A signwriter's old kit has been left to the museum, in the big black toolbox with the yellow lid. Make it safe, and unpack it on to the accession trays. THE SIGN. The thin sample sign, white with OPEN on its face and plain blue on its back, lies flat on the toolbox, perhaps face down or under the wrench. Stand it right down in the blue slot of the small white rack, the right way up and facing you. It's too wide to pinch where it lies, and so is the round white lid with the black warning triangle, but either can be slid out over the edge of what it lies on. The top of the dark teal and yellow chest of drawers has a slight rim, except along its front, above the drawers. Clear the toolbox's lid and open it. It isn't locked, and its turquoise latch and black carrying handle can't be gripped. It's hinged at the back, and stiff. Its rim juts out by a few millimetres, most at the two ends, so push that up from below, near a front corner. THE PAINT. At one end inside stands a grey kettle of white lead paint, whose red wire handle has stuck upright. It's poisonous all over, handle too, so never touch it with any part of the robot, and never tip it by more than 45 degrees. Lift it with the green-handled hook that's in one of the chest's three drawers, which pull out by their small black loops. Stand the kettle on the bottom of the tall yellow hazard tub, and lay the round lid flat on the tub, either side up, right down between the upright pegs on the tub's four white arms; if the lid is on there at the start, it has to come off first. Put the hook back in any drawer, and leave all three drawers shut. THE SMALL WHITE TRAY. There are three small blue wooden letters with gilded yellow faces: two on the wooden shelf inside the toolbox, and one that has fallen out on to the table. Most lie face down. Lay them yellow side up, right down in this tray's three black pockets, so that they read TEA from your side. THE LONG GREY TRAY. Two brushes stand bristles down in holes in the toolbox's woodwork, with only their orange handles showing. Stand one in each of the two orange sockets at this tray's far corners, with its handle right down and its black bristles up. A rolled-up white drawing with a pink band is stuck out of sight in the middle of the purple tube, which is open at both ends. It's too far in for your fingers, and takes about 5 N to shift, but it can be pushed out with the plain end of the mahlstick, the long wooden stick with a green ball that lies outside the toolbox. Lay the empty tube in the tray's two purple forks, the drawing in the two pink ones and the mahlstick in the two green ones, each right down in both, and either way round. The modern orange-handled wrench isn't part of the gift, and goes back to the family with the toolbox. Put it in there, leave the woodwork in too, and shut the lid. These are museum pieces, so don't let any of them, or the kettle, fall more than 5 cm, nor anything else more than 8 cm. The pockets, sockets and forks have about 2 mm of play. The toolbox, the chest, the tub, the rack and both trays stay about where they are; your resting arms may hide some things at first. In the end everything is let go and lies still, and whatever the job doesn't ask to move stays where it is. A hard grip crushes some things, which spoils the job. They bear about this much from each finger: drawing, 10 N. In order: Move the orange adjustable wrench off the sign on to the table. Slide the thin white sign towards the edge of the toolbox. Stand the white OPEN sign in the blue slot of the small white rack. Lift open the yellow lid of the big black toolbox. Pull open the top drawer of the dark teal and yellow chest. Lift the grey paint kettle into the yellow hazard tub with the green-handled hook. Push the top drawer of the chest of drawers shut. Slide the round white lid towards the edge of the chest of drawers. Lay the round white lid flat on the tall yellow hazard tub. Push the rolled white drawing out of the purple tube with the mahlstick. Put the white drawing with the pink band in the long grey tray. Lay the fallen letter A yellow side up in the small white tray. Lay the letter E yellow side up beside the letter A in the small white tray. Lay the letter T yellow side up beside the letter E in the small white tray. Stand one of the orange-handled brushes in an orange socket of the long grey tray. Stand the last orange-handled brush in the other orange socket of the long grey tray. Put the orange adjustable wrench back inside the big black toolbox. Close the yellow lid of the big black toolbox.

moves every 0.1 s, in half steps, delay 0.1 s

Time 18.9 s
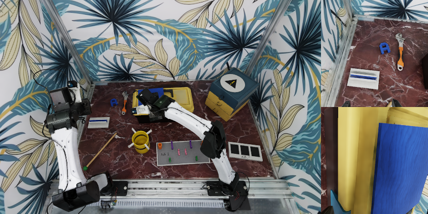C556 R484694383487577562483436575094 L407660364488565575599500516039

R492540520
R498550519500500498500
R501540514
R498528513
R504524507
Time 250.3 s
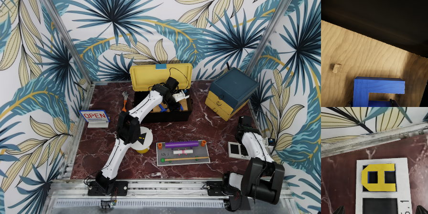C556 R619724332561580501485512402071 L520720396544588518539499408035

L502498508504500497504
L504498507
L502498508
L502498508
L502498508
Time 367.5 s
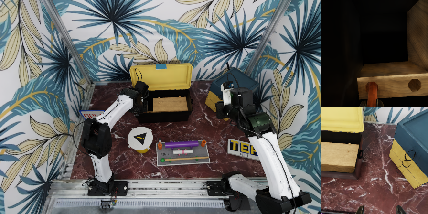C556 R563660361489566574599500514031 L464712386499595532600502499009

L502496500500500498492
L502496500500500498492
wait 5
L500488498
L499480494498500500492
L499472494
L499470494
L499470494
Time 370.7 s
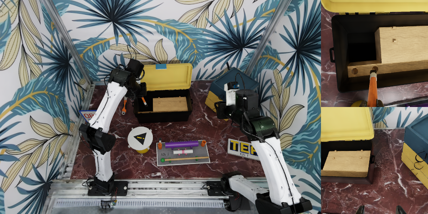C556 R560657358474557578596525513031 L472676388521590537597478500009

R460454483520494600515 L609440503494506409492
R462448483522486600508 L615424492491514402492
R463444479524480599500 L616408479488518398492
R466436470526470599500 L619392470486524397492
R466430460527462597500 L617386465482528398492
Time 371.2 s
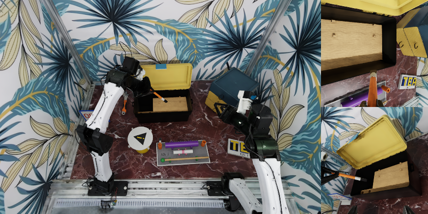C556 R558652354451524584566573518046 L490666386566569529572431502009

R466426460517454588500 L622374457478530400492
R465424458510446580500 L629364450477534403492
R471440469506454552500 L631358441475534413492
R477464474504466530500 L633356429474538420492
R482482481503480514500 L610382436480532439492
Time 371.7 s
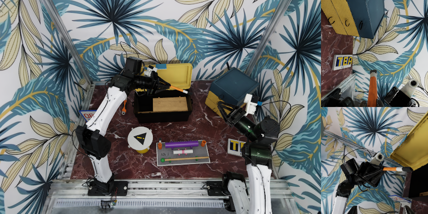C556 R554641348431490572522591534046 L512647379595528509527405513009

R490496490501488506500 L585414444483528454492
R498496519494494509500 L548442464490518471492
R503488544488494513500 L525464481497512482492
R489488555488496513500 L511484492500506490492
R471480551495498507500 L507494496503504493492
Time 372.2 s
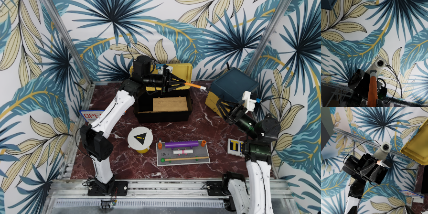C556 R553640353428490569514595529046 L523637373599511498511403520009

R451474530503496504500 L507498496505504495492
R449470520508498500500 L505500497505504497492
R471474518508504498500 L505500495504504497492
R493486516506508499500 L505502497
R507490513505510497500 L504502497
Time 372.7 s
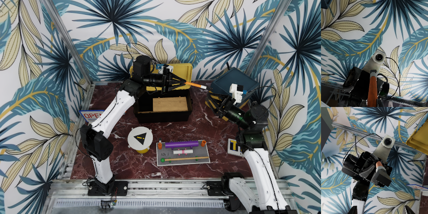C556 R543639357423489563509596528046 L523636373600509497510402519009

R508490509505508497500 L504502497
R505490507505506497500
R505490505505506497500
R505494505504504497500
R503498504
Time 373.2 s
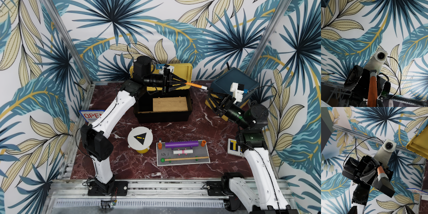C556 R544637358425488565511595530046 L523636372600509496509402518009

hold
hold
hold
hold
hold
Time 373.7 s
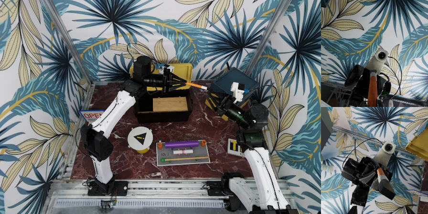C556 R544638358425489565512595530046 L523636372600509496509402518009

hold
R489498518
R479496537502502502500
R482494534
R478492531
R479492529
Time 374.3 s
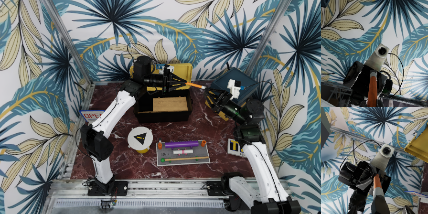C556 R542639363425491566512595527046 L523636372600509496509402518009

R479480516508500500500
R481480516508500500500
R482484514506500501500
R480486512506500501500
R485486507506500501500
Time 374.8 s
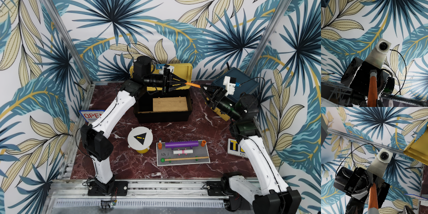C556 R537638368425491566512596527046 L523636372600509496509402518009

R487486505508500500500
R487486505508500500500
R483486505506498501500
R481486508506498501500
R487486505507500503500
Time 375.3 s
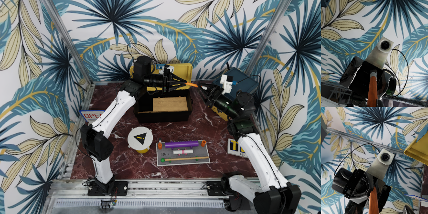C556 R535638369425491565512595527046 L523636372600509496509402518009

R490488500507500503500
R496488499506500501500
R495490497506500501500
R495490497
R495492497
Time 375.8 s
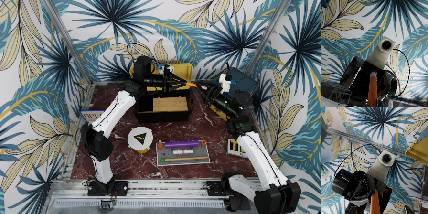C556 R534637370425491566512595528046 L523636372600509496509402518009

R497492496
R500494498
hold
hold
hold
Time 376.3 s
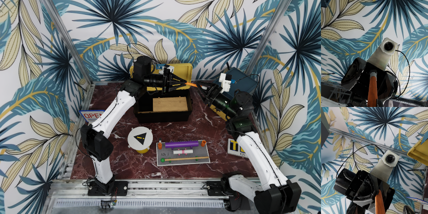C556 R534636370425489565512595530046 L523636372600509496509402518009

hold
hold
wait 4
R498504500498498500460
R498504500498498500460
R498504500498498500475
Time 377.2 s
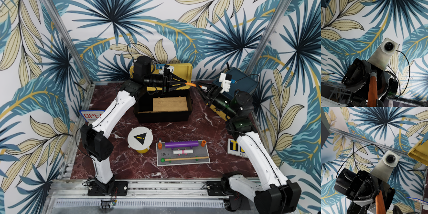C556 R534636370425488566512595530018 L523636372600509497509402518009

R498504500500498500491
R498504500500498500491
R498504500500498500491
R498504500
R498504500
R498504500
R498504498
R500504498
R500504498
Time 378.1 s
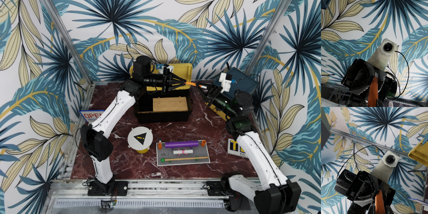C556 R534636370426488566511595530010 L523636373600509497509402518009

R500504498
R498504498
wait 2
L502500498500502500520
L502500498500502500520
L502500498500502500516
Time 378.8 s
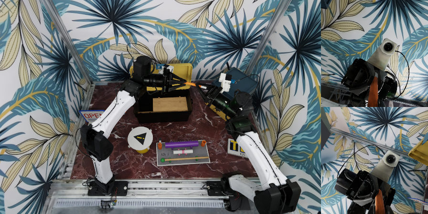C556 R533636369424488564511595531010 L524637371599509495510402519027

R505500503 L496496509
R505500507498506500491 L493494514
R505500505498506500491 L494494511
R505500505 L498494509
R505500505 L498494509
R505500503 L497494507
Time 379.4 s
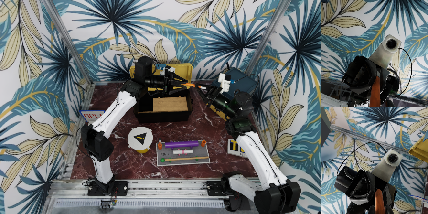C556 R533637369424488564511595530010 L524637371599510494511402519027

R502498502 L497492507
L497490505
L498490502
R500496498 L500494502
R500496498 L500500500
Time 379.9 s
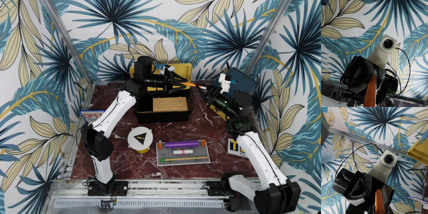C556 R534637370425489565512595529010 L524636371599509495510402518027

R499494496
R499496496
R499496496
R500496498
R500496498
R500496498
R500496498
R500496498
R500496498
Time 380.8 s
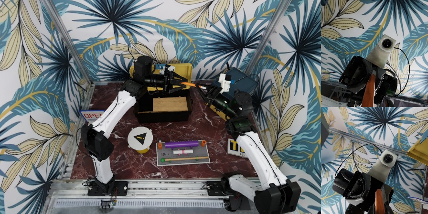C556 R534637370425489565512595529010 L524636371599509495510402518027

R500496498
R500496498
R500496498
R500496498
R509546496491506473491 L473498495502502500500
R521598494481510447491 L444498493504504499500
R530632476479510423491 L438516498523492504500
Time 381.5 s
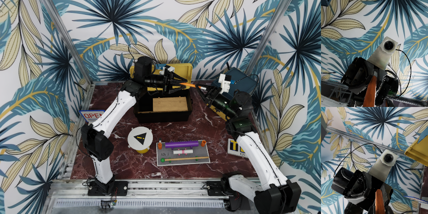C556 R534639369425493566516594528010 L523639372599510495511403520028

R535652460476506409491 L444520497546478507500
R539680448470500400491 L483542467564474514500
R541696437465492395491 L515566444571474519500
R552686431465484395491 L539594431572476524500
R561672425467480396491 L551612429571478527500
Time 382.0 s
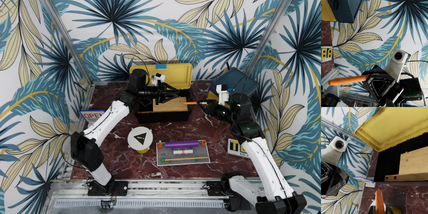C556 R540664360435542563566572520010 L519656364597522510522402501028

R569660427468476398491 L543612440573474528500
R574658430466472399491 L537604448574470526500
R575646438468470400491 L533592451580468525500
R576632442470466400491 L533586453582468524500
R560614453477466413491 L528584458582470523500
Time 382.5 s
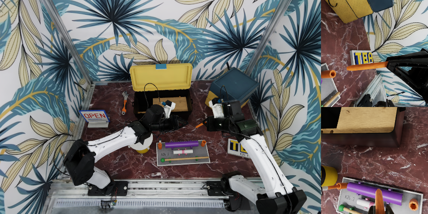C556 R550688349463581546593527526010 L528688344588538528545416470028

R548604464481468426491 L525580460580470521500
R538606466482478449491 L520580467575470520500
R532610467481488465491 L518588468569470521500
R526582475484496479491 L510590469555478522500
R516546487491500487491 L506588468543486520500
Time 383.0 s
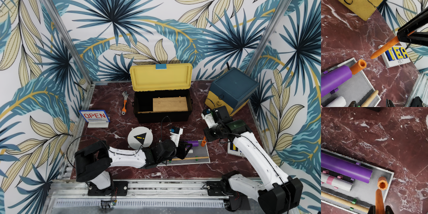C556 R555706343483593533592503539010 L533714329578540549563444446028

R507520496496502493491 L502544487529490511500
R507516496495502495491 L500508502521492502500
R509518492493502495491 L502482510514494497500
R508520490493502493491 L504482509511496496500
R508518490493502495491 L501490506508498498500
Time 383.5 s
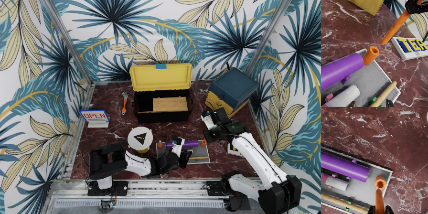C556 R555706344484593534592501540010 L533720327574537556567452443028

R507516493493502495491 L501494504506498501500
R505510493495502497491
R503506495
R503504493 L502502498
R501502496 L503502495
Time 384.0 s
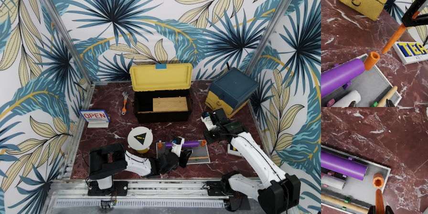C556 R556708343486594532592500539010 L532719328573536558568454442028

R499500496 L504502497
L502502498
hold
hold
hold
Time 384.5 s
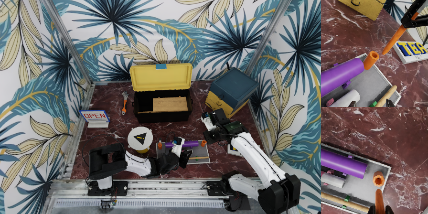C556 R556708343487594532592500539010 L533719328574536557567454442028

hold
R497500507498500500491
R496502511
R495502515496500499491
R494496520
R492492524498500500491
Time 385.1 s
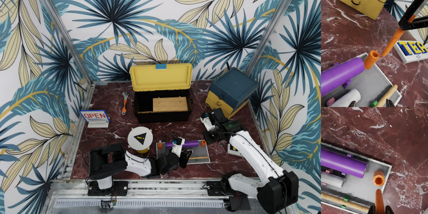C556 R556710343488595528592500539010 L533719328573536557568454442028

R492488524
R494488520
R494488513
R496486511
R496486511
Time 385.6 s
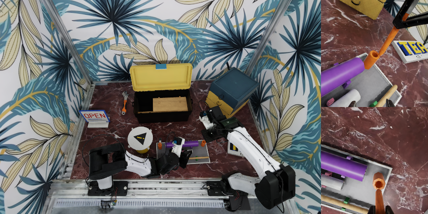C556 R555711345489596526592500539010 L533719328573536557568454442028

R496486511
R496486511
R498488511
R497494507
hold
hold
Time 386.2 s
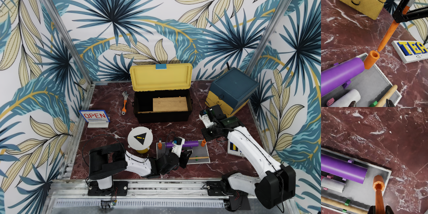C556 R555709346488595528592500539010 L533719328573536557568454442028

hold
R500504502498500498491
R499510504496500499491
R499514504493500497491
R499516504493500497491
R499514506493500497491
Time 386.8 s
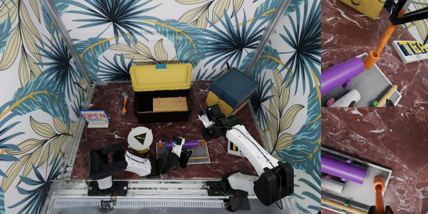C556 R555711346489596525592500539010 L533719328573536557568454442028

R497514507493500497491
R497514507493500497491
R499516504493500497491
R499516504493500497491
R499516504493500497491
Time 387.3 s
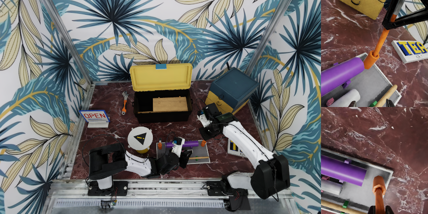C556 R554714347491598519592500539010 L533719328574536557568454442028

R497514507493500497491
R497514507493500497491
R499510504
R499506504
hold
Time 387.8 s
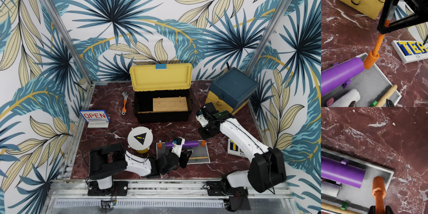C556 R554717348493599515592500539010 L533719328574536557568454442028

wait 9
R498498502509500504491
R498498502516500507491
R500498498520500508491
R501498496522500510491
R503498493522500510491
R502500491522500510491
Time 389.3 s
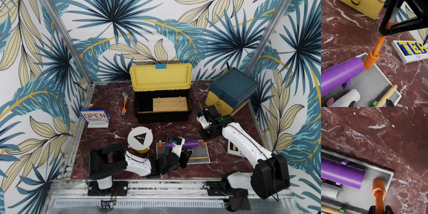C556 R555717347491597522592500539010 L533719328574536557568454442028

R502502489522500510491
R504504489520500508491
R502510491513500506491
R502516491507498503491
R503520493
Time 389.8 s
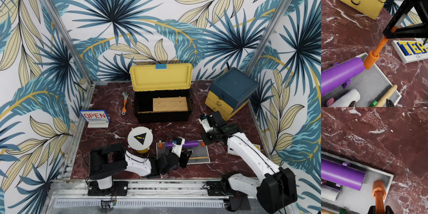C556 R555717345486593533592500539010 L533719328574536557568454442028

R501516494
R501510494
R501508494
R501506494
R501506494
R501506494
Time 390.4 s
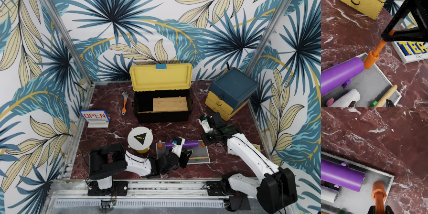C556 R555719345486593533592500539010 L533719328574536557568454442028

R501504494
R501502494
R501502496
R501502496
R501502496
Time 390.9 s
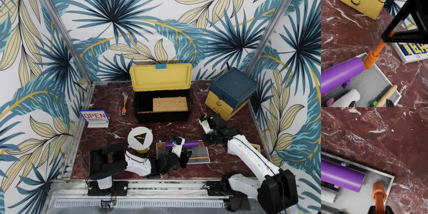C556 R555719345485593534592500540010 L533719328574536557568454442028

R501502496
R501502496
R501502496
R501502496
R501502496
R501502496
hold
R502502498498502500523 L505494515498506502500
R502502498498502500523 L509486533497510507500
R502502498498502500518 L513462565499510506500
L508442592501506504500
L495434601501506504500
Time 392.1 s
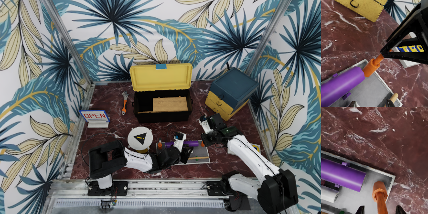C556 R555719345485593534592500540031 L535715337574537556567453442028

L483432599501506506500
R506488489496500499500 L468440594502504508522
R510474480493500497500 L461448591502504510522
R510458478 L448458586500502512512
R507440486 L439462585499500515500
